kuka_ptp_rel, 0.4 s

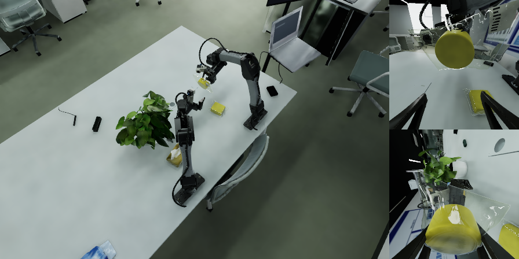R joints -3 116 94 -84 -73 -17, 359 -188 212, -3 96 -27, 2 -27 -96, 65. L joints -41 125 68 54 40 -3, 347 -118 154, 15 -99 -5, -98 -16 10, 92. Camera -266 579 1314, 34 -37 -86, -74 -68 0

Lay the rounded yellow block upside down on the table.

R: GRIP(58.1)
L: PTP_REL {A1 0.22, A2 4.33, A3 3.91, A4 7.02, A5 0.09, A6 -4.92}
L: GRIP(93.2)
